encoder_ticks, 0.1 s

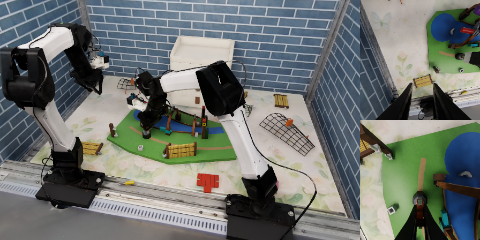R joints 58 126 100 -43 -5 -12, 262 127 67, 11 34 -93, 94 -35 -2, 12. L joints 7 79 77 -75 6 23, 272 326 209, 24 -7 -97, -27 -96 1, 41. Camera -467 -153 704, 77 15 -62, 20 -98 0
2704,3477,3183,1556,1989,1913,12,2130,2950,2925,1199,2116,2306,41

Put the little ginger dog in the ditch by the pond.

2715,3494,3201,1586,2005,1948,9,2130,2950,2925,1199,2116,2306,42
